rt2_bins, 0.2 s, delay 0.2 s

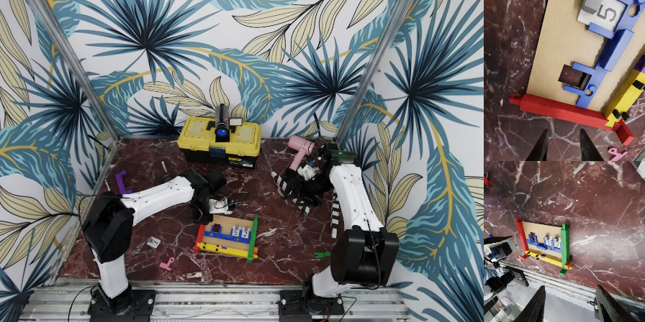R 273 -245 204, 4 49 -87, -16 -86 -49, 47. L 260 60 78, 0 -1 -100, -99 -17 1, 30. Camera -109 -63 898, 62 -1 -79, 0 -100 2

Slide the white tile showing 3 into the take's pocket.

0 128 128 128 128 128 128 120 125 148 128 128 128 148 172
